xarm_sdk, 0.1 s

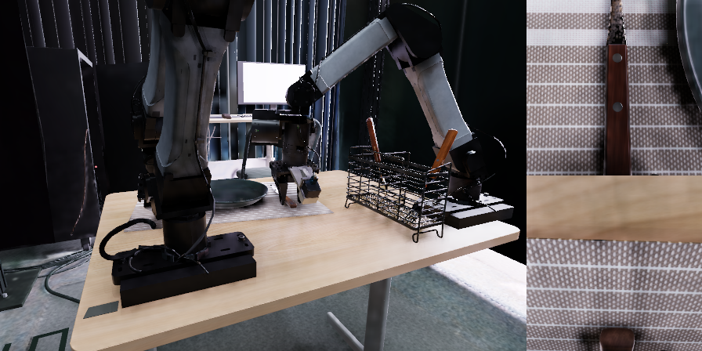R 186 33 23, 19 -5 -98, 13 99 -2, 42. L 230 311 18, 57 -9 -82, -16 -99 0, 41. Camera -423 365 249, 89 -38 -24, -39 -92 0
right.set_servo_cartesian([185.8, 32.7, 22.6, -178.8, 11.3, 172.5])
right.set_gripper_position(380)
left.set_servo_cartesian([230.5, 310.9, 18.4, -180.0, -35.0, -9.4])
left.set_gripper_position(372)

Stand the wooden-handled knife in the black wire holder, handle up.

right.set_servo_cartesian([185.2, 33.3, 14.7, -179.1, 11.4, 171.9])
right.set_gripper_position(377)
left.set_servo_cartesian([231.9, 309.5, 18.3, -179.9, -35.9, -9.1])
left.set_gripper_position(373)
